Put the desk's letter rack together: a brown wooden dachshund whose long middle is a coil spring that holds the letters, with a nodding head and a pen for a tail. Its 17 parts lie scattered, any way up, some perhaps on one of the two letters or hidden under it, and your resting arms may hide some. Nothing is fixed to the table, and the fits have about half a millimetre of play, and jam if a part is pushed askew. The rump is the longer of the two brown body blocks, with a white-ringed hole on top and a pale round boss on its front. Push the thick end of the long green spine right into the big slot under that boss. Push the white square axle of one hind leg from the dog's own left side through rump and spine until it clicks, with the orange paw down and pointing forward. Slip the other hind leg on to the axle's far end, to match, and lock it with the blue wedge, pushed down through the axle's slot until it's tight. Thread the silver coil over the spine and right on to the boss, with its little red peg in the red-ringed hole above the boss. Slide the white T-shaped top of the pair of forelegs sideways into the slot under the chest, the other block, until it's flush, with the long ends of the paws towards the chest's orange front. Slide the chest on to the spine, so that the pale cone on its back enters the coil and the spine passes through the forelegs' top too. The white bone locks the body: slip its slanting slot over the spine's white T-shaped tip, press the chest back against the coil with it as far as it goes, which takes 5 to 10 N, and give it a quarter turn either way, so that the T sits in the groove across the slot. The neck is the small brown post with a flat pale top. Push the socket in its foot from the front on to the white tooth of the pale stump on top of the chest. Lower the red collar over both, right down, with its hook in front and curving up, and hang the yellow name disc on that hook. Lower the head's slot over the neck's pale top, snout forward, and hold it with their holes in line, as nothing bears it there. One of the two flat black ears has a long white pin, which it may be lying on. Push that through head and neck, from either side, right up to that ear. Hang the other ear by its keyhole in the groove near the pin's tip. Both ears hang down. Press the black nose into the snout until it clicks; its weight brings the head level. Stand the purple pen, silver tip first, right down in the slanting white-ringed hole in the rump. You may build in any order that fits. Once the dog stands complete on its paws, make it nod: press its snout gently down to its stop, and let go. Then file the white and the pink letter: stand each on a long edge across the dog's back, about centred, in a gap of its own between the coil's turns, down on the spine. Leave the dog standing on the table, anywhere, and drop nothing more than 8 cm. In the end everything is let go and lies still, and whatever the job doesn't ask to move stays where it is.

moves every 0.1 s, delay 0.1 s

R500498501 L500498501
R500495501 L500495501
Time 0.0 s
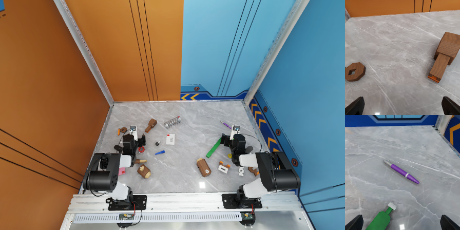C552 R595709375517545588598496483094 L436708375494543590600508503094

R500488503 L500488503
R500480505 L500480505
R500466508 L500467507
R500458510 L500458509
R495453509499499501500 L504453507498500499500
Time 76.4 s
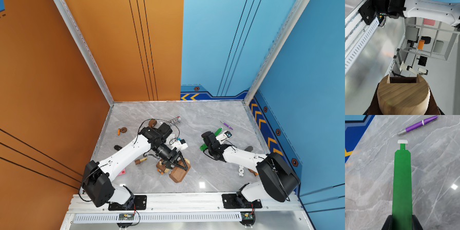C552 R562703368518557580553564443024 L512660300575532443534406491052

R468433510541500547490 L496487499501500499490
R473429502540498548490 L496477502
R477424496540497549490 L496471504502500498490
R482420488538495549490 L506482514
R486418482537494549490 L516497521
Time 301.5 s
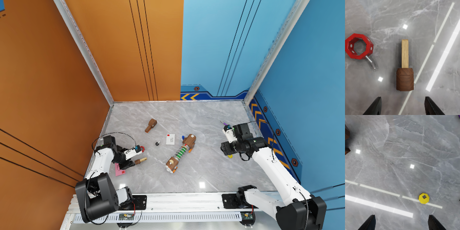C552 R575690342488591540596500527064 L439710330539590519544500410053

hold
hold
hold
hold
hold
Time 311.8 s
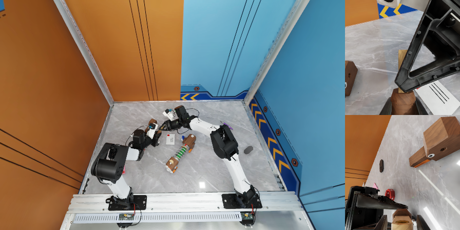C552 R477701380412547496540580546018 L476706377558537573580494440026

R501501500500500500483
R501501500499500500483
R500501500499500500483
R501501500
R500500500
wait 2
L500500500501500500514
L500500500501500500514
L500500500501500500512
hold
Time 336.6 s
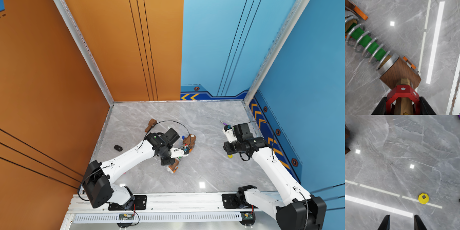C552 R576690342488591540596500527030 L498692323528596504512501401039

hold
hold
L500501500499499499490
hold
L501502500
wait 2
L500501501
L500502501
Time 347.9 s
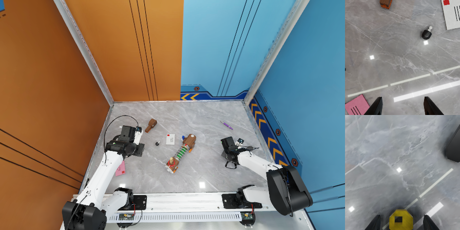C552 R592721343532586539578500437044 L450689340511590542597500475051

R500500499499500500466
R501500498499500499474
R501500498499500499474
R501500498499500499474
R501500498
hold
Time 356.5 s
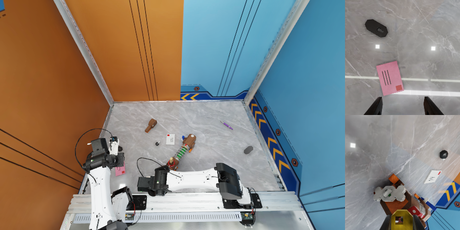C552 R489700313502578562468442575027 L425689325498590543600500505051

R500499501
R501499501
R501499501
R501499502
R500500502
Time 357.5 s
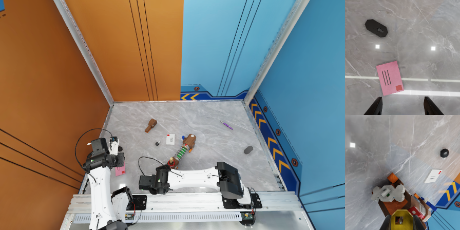C552 R490701315502578562468442575027 L425689325498590543600500505051

R501502503
hold
hold
hold
hold
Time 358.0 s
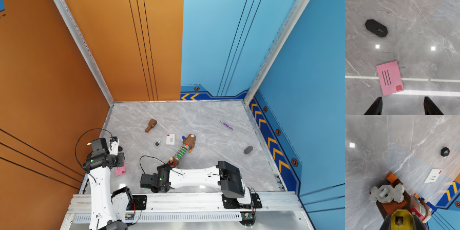C552 R491701316501578562468442574027 L425689325498590543600500505051

hold
hold
R500500500500499500514
R500500500500499500514
R500499500500499500513
R499499500
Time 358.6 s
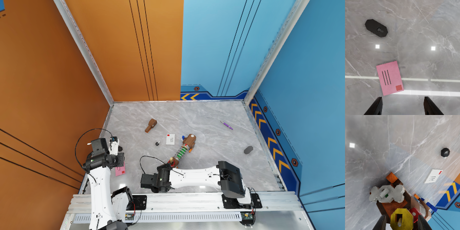C552 R491701316501578562467442574040 L425689325498590543600500505051

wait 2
R499499498 L500496504502502500500
R499497496500501500500 L500492508504505499500
R499490491 L499478519511511499500
R498484486 L500467528516518499500
R503475479498503501500 L503464545520525500500
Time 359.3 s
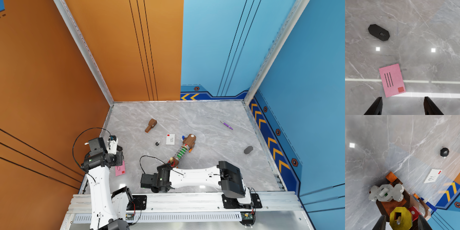C552 R490699315501578562468441574040 L423684328500587549600500501051

R510471471497504501500 L507465559522530501500
R533470466491509501500 L515479571520530500500
R553468463486514502500 L520489577518528499500
R567473480483522504500 L529500578516525498500
R574483497481529505500 L534505576515522497500
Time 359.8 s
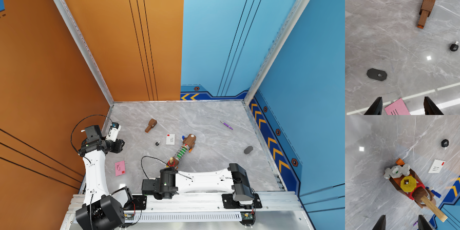C552 R500686305501585553478448583040 L426681351518580558596499470051

R570497516482533506500 L538509572514519497500
R563505531483536508500 L541514569513517496500
R555508534485535511500 L542521563511514496500
R548508534487534514500 L543526558510511495500
R544508533490532517500 L536532550510507495500
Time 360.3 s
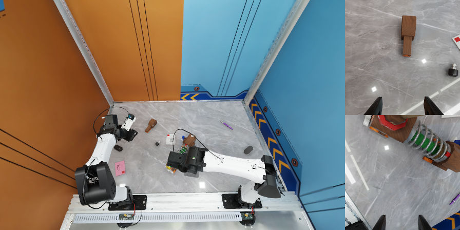C552 R528684318510594533525466591040 L440693373533576556587499450051

R542508534493531519500 L530537544509504496500
R542509532496531520500 L522534535508502497500
R541509532498530521500 L519533528506501497500
R542509530501530521500 L515523521505500498500
R543508529503529521500 L512516518505500499500
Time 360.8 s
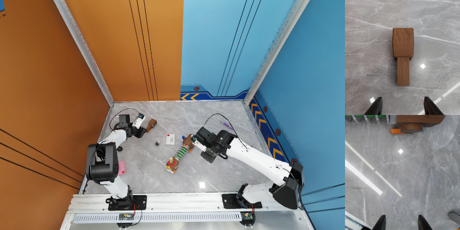C552 R549686331502597526565479573040 L448706385537572558585499447051

R543507526506528520500 L509511511503500499500
R543506524508528520500 L506508507
R537505520509524518500 L505506504
R531505517509520516500 L505505503
R517503514507513512500 L505505502
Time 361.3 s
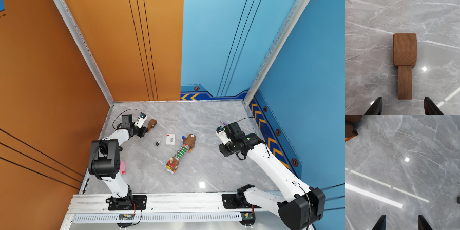C552 R572689339494594534592492537040 L449708389537571560585501447051

R509502512506508509500 L505506501
R500501510504503506500 L504505501
R496501508502501504500 L502504499
R495501507501500503500 L501504498
R496501506 L501503497
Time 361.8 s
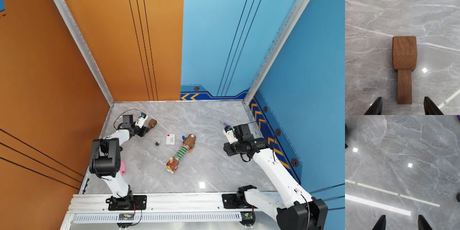C552 R577690341490591540596498528040 L450709390538570561585501447051

R496501506 L501503497
R496501506 L501502498
R497501505
R498502504
R499501502
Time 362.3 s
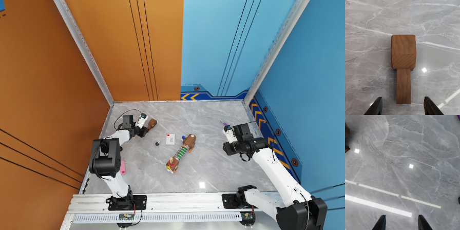C552 R576690342489591540596499528040 L450709389538570561585501447051

hold
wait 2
L502505503
L505509507
L507513511
L508513515
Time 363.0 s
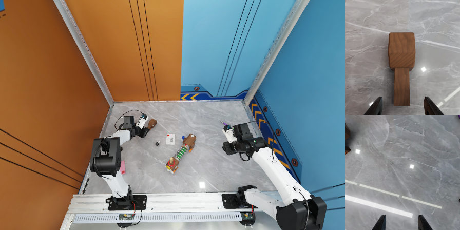C552 R575690342489591541596500528040 L452713389539571558584499446051

L507508519503498500500
L505503522504498500500
L504498524506498501500
L503496524506498501500
L502495521505498501500
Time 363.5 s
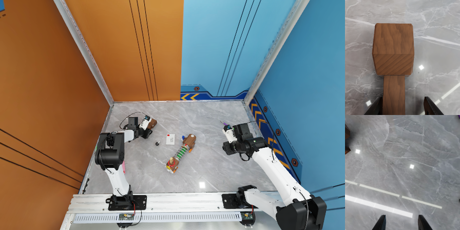C552 R575690342489591541596500528040 L455720392539572557584498446051

L501495518505499501500
L500494515504499500500
L499494512503499500500
L499494511
L499494509
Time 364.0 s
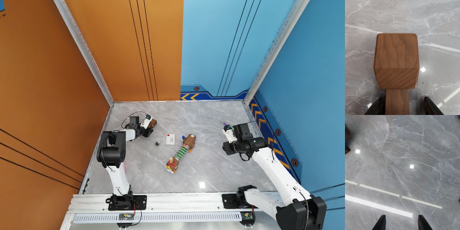C552 R576690342489591541596500528040 L456721395538571559585499447051

L499494509
L499494508
L499494508502499501460
L499495507502499501460
L499496504502499501468
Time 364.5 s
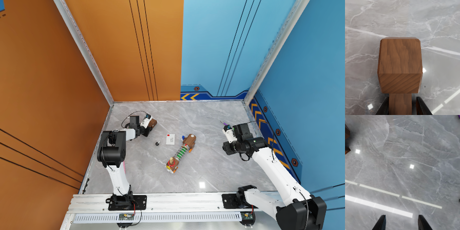C552 R576690342489591541596500528040 L456720396538571560585499447027

L500497502501500500479
L500497502501500500479
L500497502501500500479
L500497502
L499498502
L500498502
L500498502
L500498501
L500498501
L500498501
L500498501
L500498501
L501498501
L501498501
L501498501
hold
R495498506501497501500 L500497501
R490496511501495502500 L500495501
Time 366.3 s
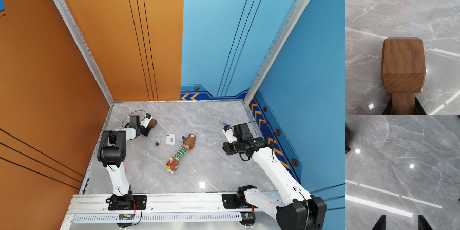C552 R576690342489591540596500528040 L456720397537571560585500448022

R476491526504487504507 L500488501
R462484540508481507507 L501482499
R448480553512474509507 L501480498500505501490
R438477560514469511500 L501478497501510503490
R432478561516467512505 L502478497503515504490
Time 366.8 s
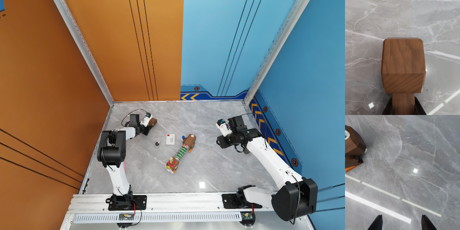C552 R566688353478589539591503542049 L456718398538572559584500446022

R430479560518466513500 L502480496504518504490
R427481555519465513505 L502484494504520504490
R424482552520464513500 L503487493504522504490
R421485549522464513500 L504490492504524503490
R420488545522463514500 L505494491504525502490
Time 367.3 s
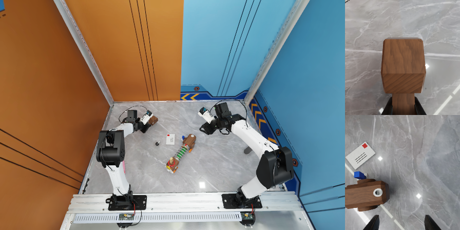C552 R539684378449577539564504576056 L456711399545571554570509430022

R420492539523463514500 L505499489504526501490
R419495536524463514500 L506504487504527501490
R418499529525463515500 L506504485505528500490
R417502524526462516500 L507501486506529499490
R418508516526463516500 L506497486508528497490
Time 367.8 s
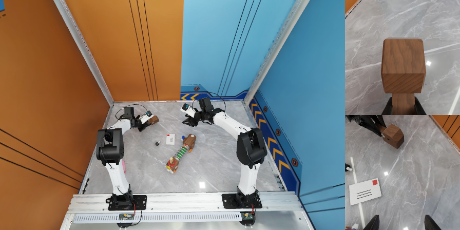C552 R511688393425560528528491595056 L456710400557568546547519414022

R420511511527463517500 L506495486508528496490
R428512503525467516500 L506495484509527495490
R436512498523470515500 L507494484509527494490
R450507494517478512500 L507495483508524493490
R459502494512485509500 L507495483507521492490
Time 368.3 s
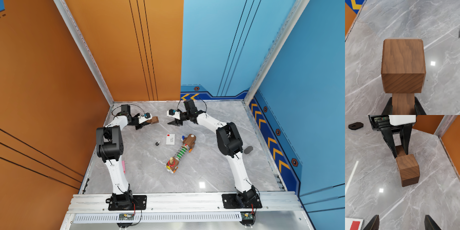C552 R486698397410543511497469595056 L455707400569562538520534408022

R471499494508490507500 L506496483504516492490
R479497495505493505500 L506497484502512492490
R486499495503495504500 L506498485499508493490
R491502495502496503500 L506500486497506493490
R492504494501496502500 L506500487495504493490
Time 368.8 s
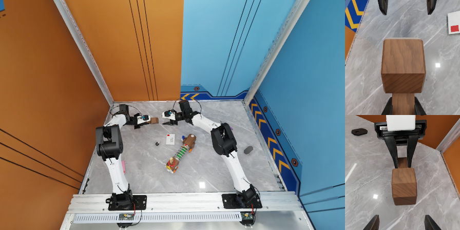C552 R480696397408538509494463593056 L455705399574558534509542410022

R492505494501496502500 L505501488495503493490
R493505494500496502500 L505501488494502493490
R493506494500496502500 L504502490495502494490
R493505494500497501500 L503502492495501496490
R495503495 L502502495497501498490
